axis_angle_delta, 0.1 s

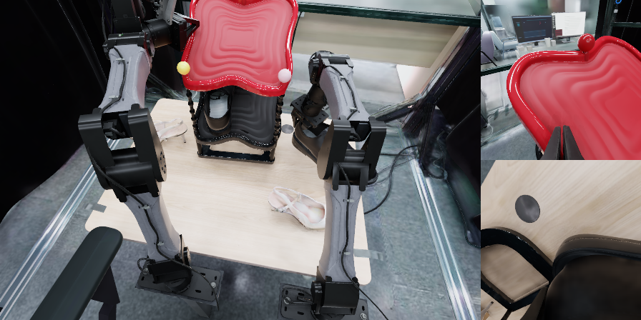R 486 -80 117, 13 17 -98, -61 -76 -22, 23. L 522 242 395, 85 -51 -14, -52 -85 -4, 4. Camera -121 0 700, 60 11 -79, 18 -98 0

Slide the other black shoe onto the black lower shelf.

right position: 0.0 -0.1 0.1; rotation: 0.54 0.08 -0.84 0.6; gripper: 0.0
left position: 0.5 0.3 -1.9; rotation: -0.32 0.94 0.14 3.6; gripper: 0.5
